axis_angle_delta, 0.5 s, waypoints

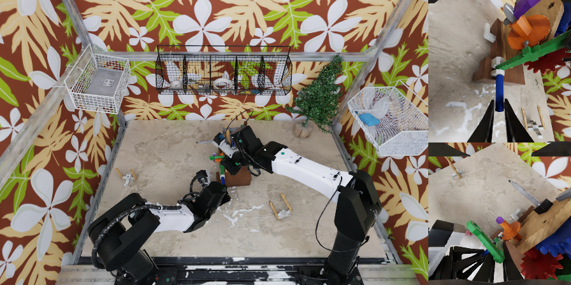R 362 43 178, 42 50 -75, 77 -63 1, 10. L 300 45 86, 75 -38 -54, 7 -76 64, 13. Camera -125 85 874, 64 -1 -77, -1 -100 0

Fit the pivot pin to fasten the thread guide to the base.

right position: 0.0 0.0 0.1; rotation: -0.52 0.15 -0.84 0.7; gripper: 3.2
left position: 0.2 0.0 0.1; rotation: -0.66 -0.71 -0.25 0.6; gripper: 3.3
